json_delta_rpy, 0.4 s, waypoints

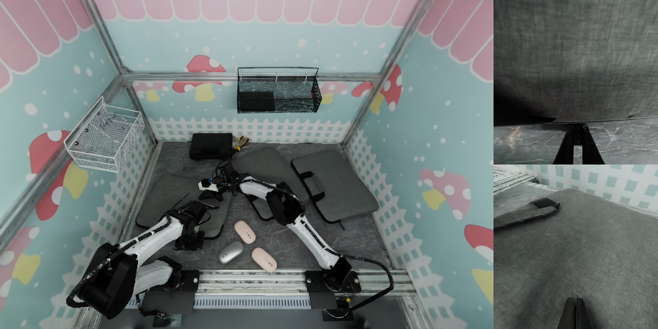R 346 236 36, -31 88 -36, 93 36 7, 0. L 121 239 22, -5 -3 -100, -4 -100 3, 8. Camera -141 42 896, 63 -2 -78, 0 -100 2

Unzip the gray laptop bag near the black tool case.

{"right": {"position": {"x": -2.1, "y": -6.9, "z": -29.0}, "rotation": {"roll": -3.5, "pitch": 1.0, "yaw": -1.3}}, "left": {"position": {"x": 11.7, "y": 39.4, "z": -1.0}, "rotation": {"roll": 1.6, "pitch": -2.6, "yaw": -4.5}, "grip": 0.05}}
